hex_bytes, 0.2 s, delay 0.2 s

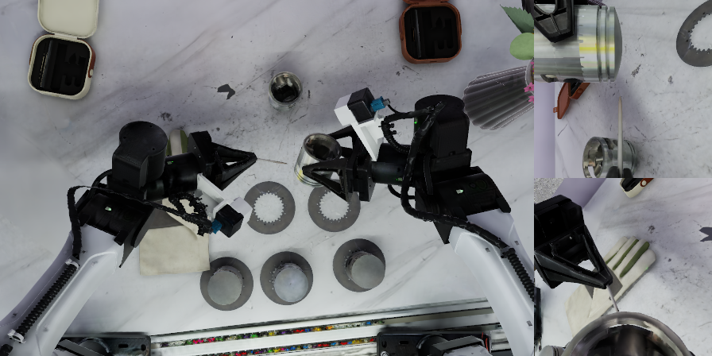R 91 707 66, -90 41 13, 38 62 69, 59. L -16 732 64, 88 41 23, -19 76 -62, 2. Camera 865, 2 100 5, 100 -2 0

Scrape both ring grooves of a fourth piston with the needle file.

800800800800800800CD382F8148097F6812809FFF
